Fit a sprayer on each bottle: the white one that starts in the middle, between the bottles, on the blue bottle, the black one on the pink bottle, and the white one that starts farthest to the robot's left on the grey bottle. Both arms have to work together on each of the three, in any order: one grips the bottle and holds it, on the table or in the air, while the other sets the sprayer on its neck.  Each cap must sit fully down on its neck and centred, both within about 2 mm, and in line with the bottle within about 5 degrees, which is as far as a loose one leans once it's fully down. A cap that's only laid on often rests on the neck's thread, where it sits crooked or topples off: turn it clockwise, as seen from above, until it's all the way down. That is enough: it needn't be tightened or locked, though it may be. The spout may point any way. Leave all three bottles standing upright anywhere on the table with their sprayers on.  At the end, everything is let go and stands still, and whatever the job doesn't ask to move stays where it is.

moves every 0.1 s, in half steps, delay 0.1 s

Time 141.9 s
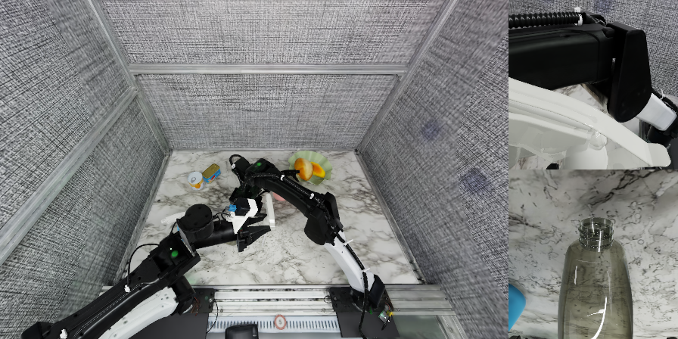C550 R486674342465592482590527466082 L510618306597509524525492403030

L520456477522518480490
L518454476522516480490
L510450474520514481490
L505448475520512481490
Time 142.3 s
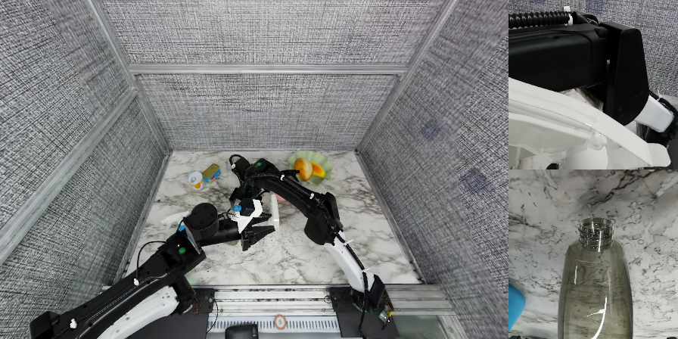C550 R486674342465592482590527466082 L514619306598508520521493402030

L499448477519510483490
L499448477519510483490
L499450477519510483490
L499450477516510484490
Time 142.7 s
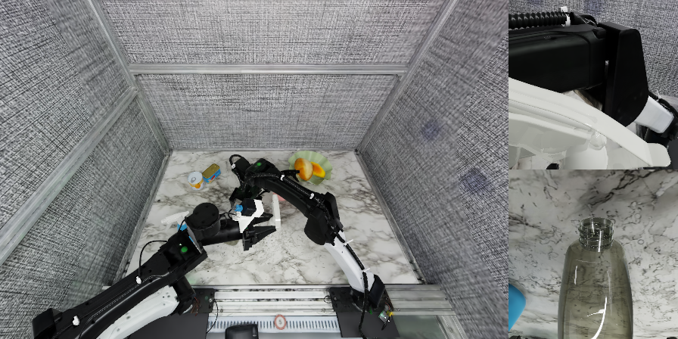C550 R486674342465592482590527466082 L514619306598506519520494402030

L498456478515508485490
L497466485511506488490
L499478493508502493490
L501490498
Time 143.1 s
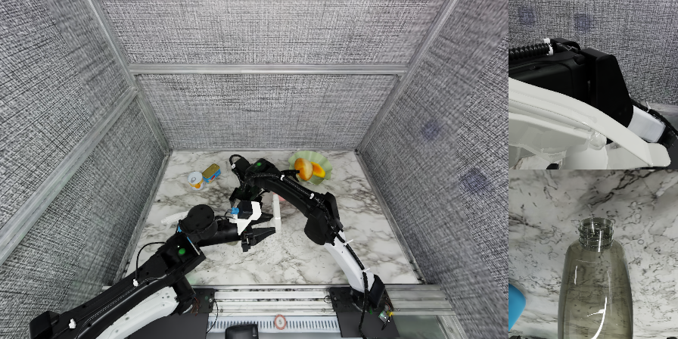C550 R486674342465592482590527466082 L514614303599499516516499401030

L501500503
hold
L500502504
L500502504
L500502504
hold
R488526500504500500500
R477546501509502500500
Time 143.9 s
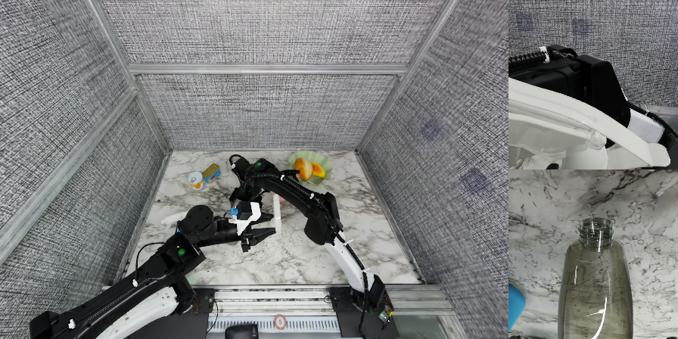C550 R486675342465592482590527466082 L514613303599498515515501401030

R472558500511502501500
R469540501512502502500
R468522500510502506500
R474516501509502505500
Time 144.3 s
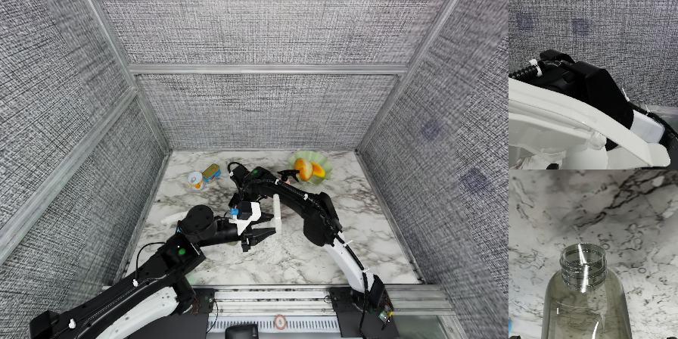C550 R484684341467593483590526465082 L515613303599498515515501401030

R483520497
R490520494
R491520492
R491514492503498499500
